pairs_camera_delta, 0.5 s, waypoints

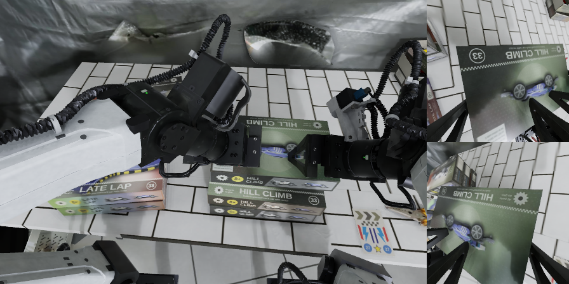R 188 31 498, -39 5 92, 92 9 39, 94. L 37 16 504, 43 17 89, 90 1 -44, 94. Camera 558, -1 -64 -77

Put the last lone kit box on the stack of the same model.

R: position x=-23 y=+18 z=-1 rotation rx=-0.7 ry=-5.1 rz=+0.2 | L: position x=+18 y=+10 z=-11 rotation rx=+1.0 ry=+7.8 rz=-0.7
